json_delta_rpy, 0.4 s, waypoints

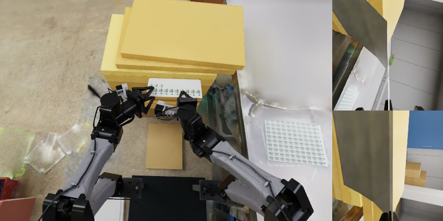R 344 -36 262, 93 12 -34, 34 0 94, 2. L 342 87 264, 69 -68 -24, 33 0 95, 48. Camera 20 23 916, 36 1 -93, 3 -100 0

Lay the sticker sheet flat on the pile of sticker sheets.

{"right": {"position": {"x": -23.0, "y": -66.7, "z": 4.6}, "rotation": {"roll": -0.2, "pitch": -0.1, "yaw": -11.8}, "grip": 0.00}, "left": {"position": {"x": -26.3, "y": 41.3, "z": 9.3}, "rotation": {"roll": 0.1, "pitch": 0.1, "yaw": -0.1}, "grip": 0.72}}
